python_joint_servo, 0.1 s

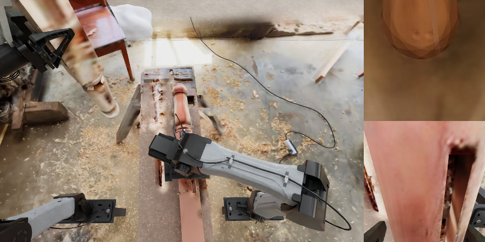R joints 66 90 75 -74 1 63, 113 -60 63, 2 1 -100, 6 -100 -1, 87. L joints 3 73 96 -23 47 0, 338 203 445, 72 -70 -1, -70 -72 1, 64. Camera -14 -44 728, 43 -1 -90, -1 -100 0
right.servo_j([1.158, 1.563, 1.309, -1.300, 0.010, 1.095])
right.gripper.move(0.087)
left.servo_j([0.056, 1.270, 1.674, -0.409, 0.827, -0.003])
left.gripper.move(0.064)

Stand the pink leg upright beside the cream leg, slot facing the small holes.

right.servo_j([1.127, 1.582, 1.418, -1.388, -0.008, 1.064])
right.gripper.move(0.088)
left.gripper.move(0.050)
